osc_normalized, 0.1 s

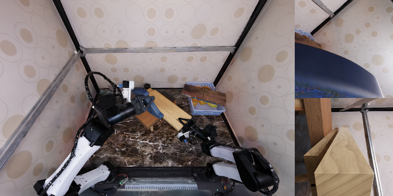R 283 -140 179, 65 76 0, 1 -2 100, 19. L 217 61 483, 52 -86 -1, -52 -33 79, 28. Camera -121 74 891, 65 0 -76, -1 -100 -1

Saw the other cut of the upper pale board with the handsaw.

[0.017, -0.018, -0.010, 0.002, -0.003, -0.005, 1.00, 0.000, 0.000, 0.000, 0.000, 0.000, 0.000, 1.00]
